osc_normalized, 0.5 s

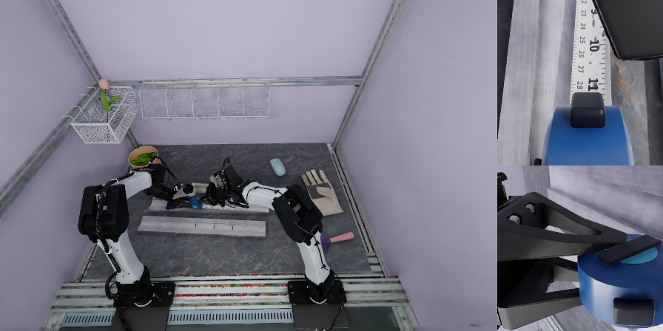R 320 133 114, 0 87 -49, -5 -49 -87, 0. L 336 188 62, 1 -70 -71, -100 2 -3, 28. Camera -123 -58 877, 63 -1 -77, -1 -100 0

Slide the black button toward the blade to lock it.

[0.000, 0.191, -0.074, -0.001, 0.003, 0.007, 1.00, 0.007, 0.207, -0.027, 0.001, 0.000, 0.009, 1.00]
